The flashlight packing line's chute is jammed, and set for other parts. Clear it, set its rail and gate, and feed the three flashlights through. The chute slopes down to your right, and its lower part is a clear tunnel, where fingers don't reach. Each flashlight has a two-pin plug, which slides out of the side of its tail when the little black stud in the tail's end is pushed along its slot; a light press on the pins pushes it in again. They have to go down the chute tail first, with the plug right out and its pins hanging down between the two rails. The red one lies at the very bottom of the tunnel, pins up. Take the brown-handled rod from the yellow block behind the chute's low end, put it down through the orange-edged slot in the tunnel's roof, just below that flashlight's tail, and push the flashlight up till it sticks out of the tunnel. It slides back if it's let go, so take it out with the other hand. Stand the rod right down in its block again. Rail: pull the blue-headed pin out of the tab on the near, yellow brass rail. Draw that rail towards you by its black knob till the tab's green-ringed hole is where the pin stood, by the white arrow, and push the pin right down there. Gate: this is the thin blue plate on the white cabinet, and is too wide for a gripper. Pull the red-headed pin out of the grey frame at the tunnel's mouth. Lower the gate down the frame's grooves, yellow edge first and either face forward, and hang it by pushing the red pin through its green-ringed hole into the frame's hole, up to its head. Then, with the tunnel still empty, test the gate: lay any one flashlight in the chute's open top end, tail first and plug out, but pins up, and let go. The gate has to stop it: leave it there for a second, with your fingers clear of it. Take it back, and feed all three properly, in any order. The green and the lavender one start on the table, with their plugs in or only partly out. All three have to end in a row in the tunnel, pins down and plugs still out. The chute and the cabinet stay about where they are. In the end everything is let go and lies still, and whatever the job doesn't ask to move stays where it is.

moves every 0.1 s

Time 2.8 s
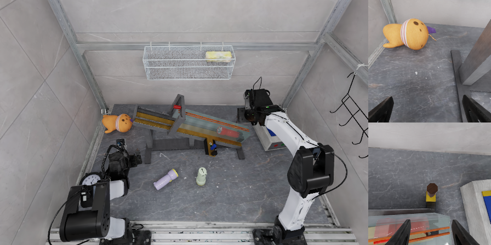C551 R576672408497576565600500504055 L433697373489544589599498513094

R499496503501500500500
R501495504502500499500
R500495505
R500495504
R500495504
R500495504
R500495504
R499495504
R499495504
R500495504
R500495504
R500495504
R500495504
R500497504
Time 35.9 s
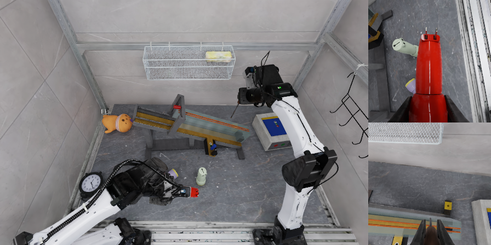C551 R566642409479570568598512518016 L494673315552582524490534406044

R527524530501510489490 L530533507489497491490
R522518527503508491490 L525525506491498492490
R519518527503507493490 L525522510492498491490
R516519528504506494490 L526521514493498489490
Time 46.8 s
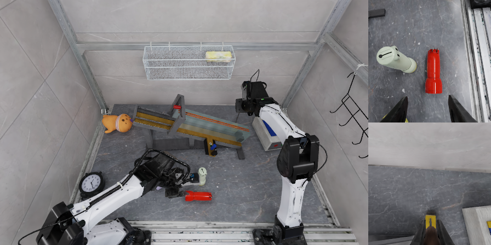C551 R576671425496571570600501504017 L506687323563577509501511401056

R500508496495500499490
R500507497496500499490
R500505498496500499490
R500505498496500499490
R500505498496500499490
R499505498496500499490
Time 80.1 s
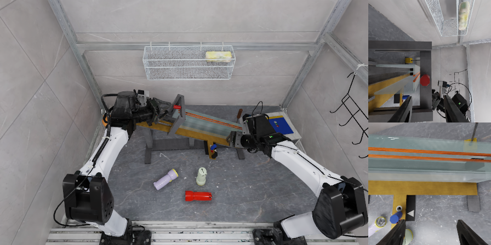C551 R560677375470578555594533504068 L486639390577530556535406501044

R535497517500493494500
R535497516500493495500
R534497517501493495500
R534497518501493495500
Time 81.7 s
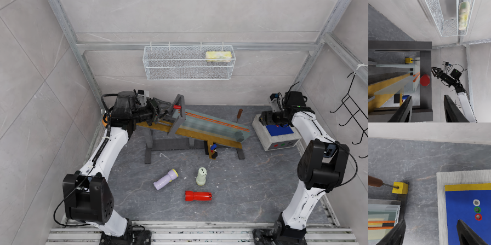C551 R607679409485580558599509513068 L486639390577530556535406501044

R527501522499495498500
R526502519498496498500
R523502516498496498500
R520502514498496499500
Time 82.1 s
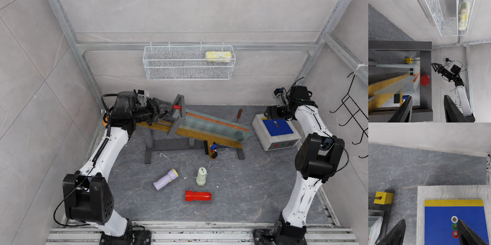C551 R616680418488579559599504515068 L486639390577530556535406501044

R514502506498496500500
R512503504497497500500
R510503503497497501500
R510502505498498501500
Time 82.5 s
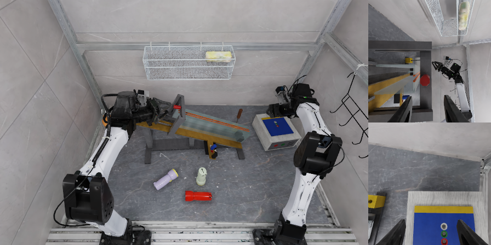C551 R620680422489580560599501516068 L486639390577530556535406501044

R509503502497498501500
R509503500497498501500
R509503501497498501500
R509503501497499501500
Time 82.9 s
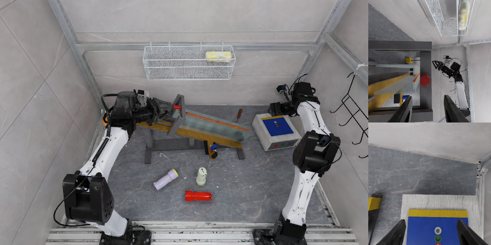C551 R623680424490580559599500517068 L486639390577530556535406501044

R507503499497499502500
R505504496497499502500
R503504494497499502500
R504502496498500502500
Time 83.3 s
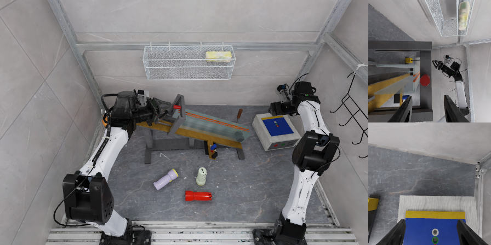C551 R624680425490580559599500517068 L486639390577530556535406501044

R505501497499502501500
R505501497
R505501497
R504501496
R503501496
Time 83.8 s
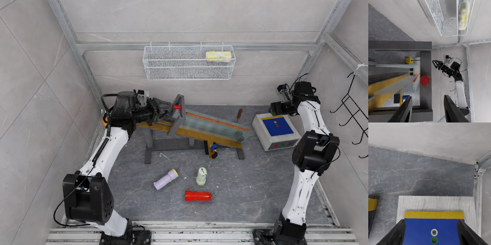C551 R624680425491580559599499516068 L486639390577530556535406501044

R503501496
R503500496
R503500496
R503500496
R503499496
R503499497
R503499497
R503499497
R503499497
R504508506500501502500
R504517516501502502500
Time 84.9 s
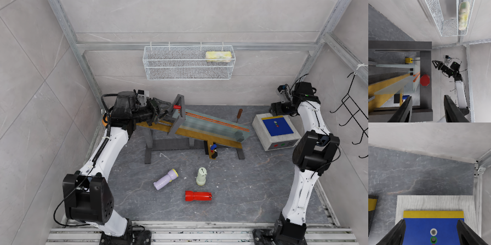C551 R625681425491580559599500515068 L486639390577530556535406501044

R503526522
R502533525
R499536516499500501500
R497534508498499501500
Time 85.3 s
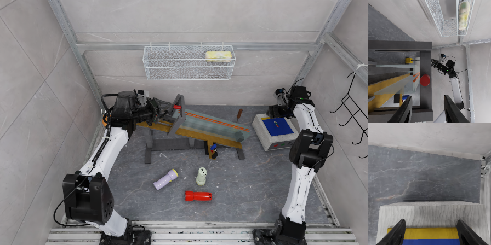C551 R626692430491581558599502513068 L486639390577530556535406501044

R497526504498499500500
R497526502498498499500
R497523496495498499500
R496522489492497499500
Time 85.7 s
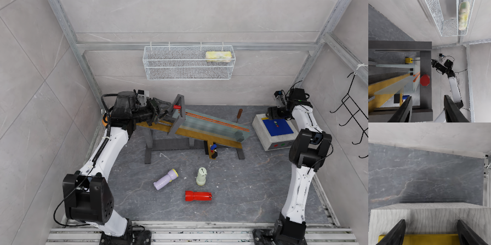C551 R627695430491581558599501514068 L486639390577530556535406501044

R496520487492497499500
R496519485491498500500
R494518479490495501500
R492516473488492502500
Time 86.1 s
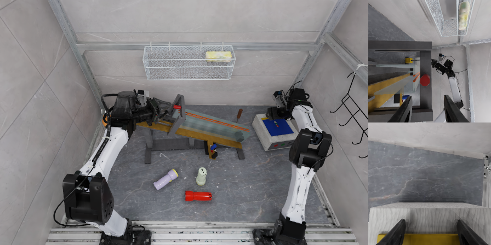C551 R627695430491581557599500516068 L486639390577530556535406501044

R490516467486489502500
R490516461484488502500
R491516457483488501500
R492516454482488501500
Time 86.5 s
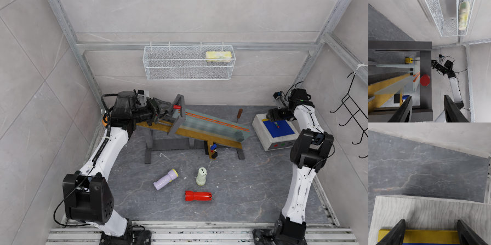C551 R626695426487583554597500524068 L486639390577530556535406501044

R494516454482489501500
R496516455483490501500
R497516455484491500500
R497516454484492500500
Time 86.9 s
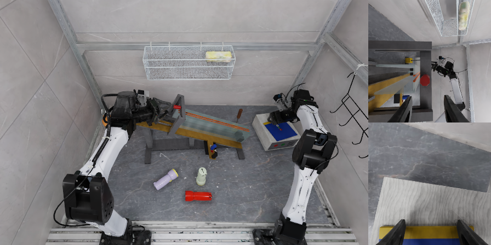C551 R626694421484586549595499531068 L486639390577530556535406501044

R498517454484493500500
R498517455484493500500
R499517457484493500500
R499517457484493500500
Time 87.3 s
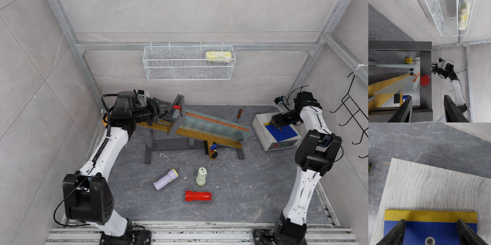C551 R627694415483587545593500536068 L486639390577530556535406501044

R500517457484493500500
R500517455484493499500
R500516460485495500500
R498515464486496501500
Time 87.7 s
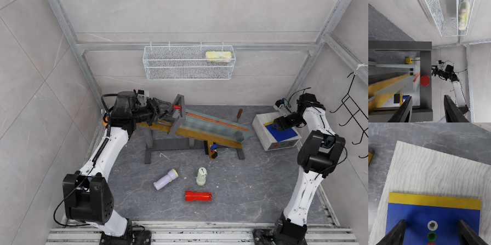C551 R628694410482589542591500541068 L486639390577530556535406501044

R498513469488497501500
R498512470488498501500
R497508480488500500500
R496504491489502500500
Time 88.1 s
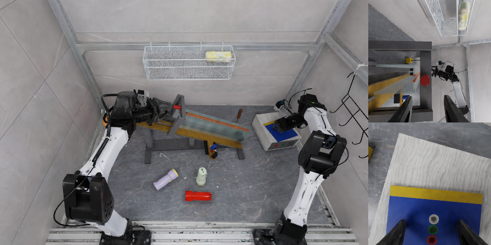C551 R628694407482590539591500541068 L486639390577530556535406501044

R494499498490502500500
R491496506493502500500
R488482500497499503500
R487470494501497505500
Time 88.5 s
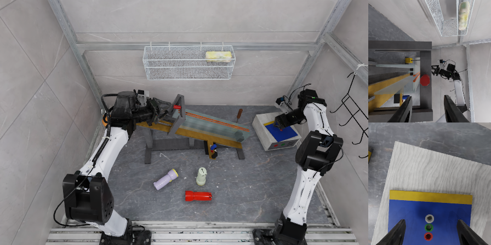C551 R629690410485592537592499539068 L486639390577530556535406501044

R490475491501497506500
R490481492501497505500
R494485495501498503500
R497487497502499501500
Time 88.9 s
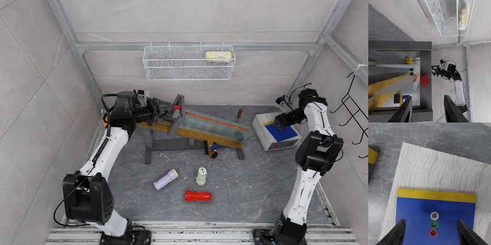C551 R627690409482592536592502540068 L486639390577530556535406501044

R498489499502499499500
R499490499
R499490499
R498490498
R498490498
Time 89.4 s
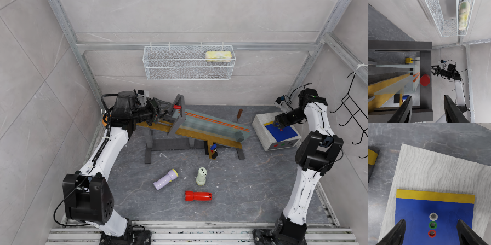C551 R628689409483591537592502540068 L486639390577530556535406501044

R498490497
R498490497
R498491497
R498490497
R498490497
R498491497
R498491497
R498491497
R498491497
R498491497
R492492511505501503500
R486494525510502506500
R486494525510502506500
R484499532511503507500
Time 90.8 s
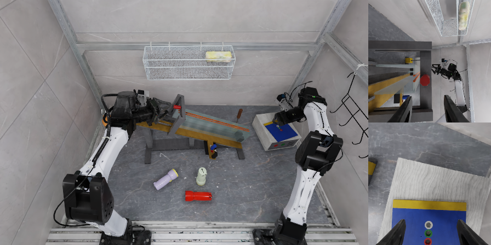C551 R628688414483588544593500537068 L486639390577530556535406501044

R481504538511503507500
R484520529506503506500
R489536519500503504500
R494541508496502502500
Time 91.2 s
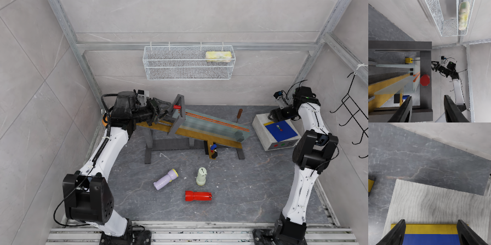C551 R625690421482585550594500533068 L486639390577530556535406501044

R496539503495501501500
R496531496493499500500
R495523490492498500500
R496520489492497500500
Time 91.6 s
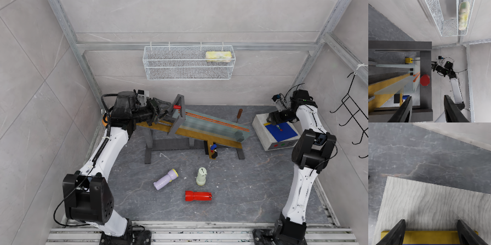C551 R625695421483586549594500533068 L486639390577530556535406501044

R497520487491498499500
R498518481490497499500
R500516475488496498500
R500516470486495498500
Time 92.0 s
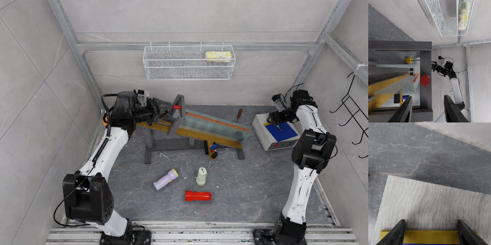C551 R625695421483586548594499535068 L486639390577530556535406501044

R500515465485494498500
R501515461484495498500
R503516459484496498500
R504516459484496498500
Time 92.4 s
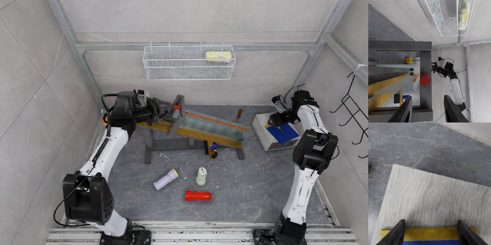C551 R625695417483588545592498539068 L486639390577530556535406501044

R505516459484496498500
R505516460484497499500
R506517458484497499500
R505516462485498499500
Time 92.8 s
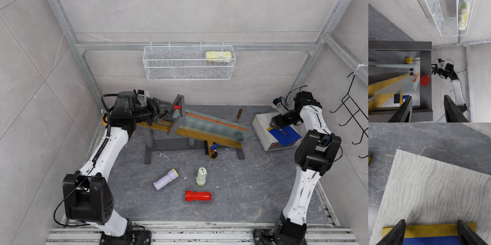C551 R626694413483589541591498541068 L486639390577530556535406501044

R503515465486498500500
R502514469487499500500
R501513471488499501500
R500508480489501501500
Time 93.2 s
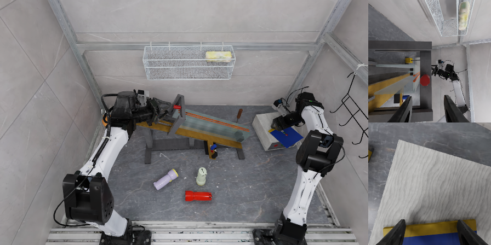C551 R627694410483590540591498542068 L486639390577530556535406501044

R498503489490502501500
R494495494492502503500
R490491500495500505500
R490488496498499506500
